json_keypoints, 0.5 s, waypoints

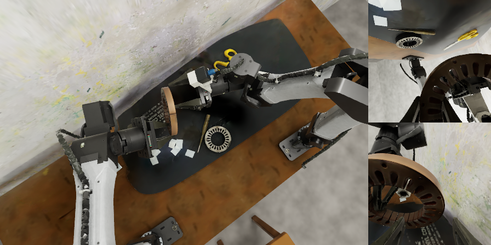R 321 8 168, 32 95 -4, 95 -32 -1, 62. L 247 75 168, -18 -82 -54, 90 -36 24, 29. Camera 153 88 764, 15 -10 -98, -54 -84 0
{"right": {"points": [282.5, -105.6, 173.3, 282.2, 21.2, 168.5, 360.1, -5.4, 167.9]}, "left": {"points": [269.0, 174.1, 232.6, 268.8, 66.5, 174.3, 225.0, 84.0, 162.3]}}

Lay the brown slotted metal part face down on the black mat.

{"right": {"points": [291.8, -85.7, 178.7, 294.9, 41.1, 176.1, 372.0, 12.5, 175.7]}, "left": {"points": [268.7, 174.6, 231.3, 255.0, 72.6, 168.8, 237.0, 79.9, 164.0]}}
